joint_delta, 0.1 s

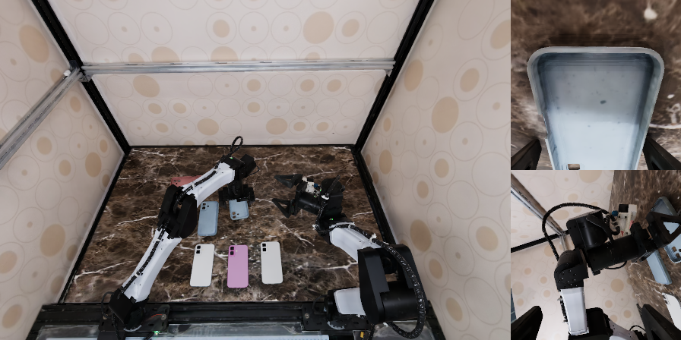R joints 6 78 31 34 -49 97, 340 -137 211, 54 83 -14, -32 5 -95, 94. L joints -35 152 137 -76 0 -44, 407 11 13, -1 0 -100, 15 -99 0, 94. Camera -133 -62 885, 64 0 -77, -1 -100 0

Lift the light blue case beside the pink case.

R504500500500500500501 L500501487514500500487
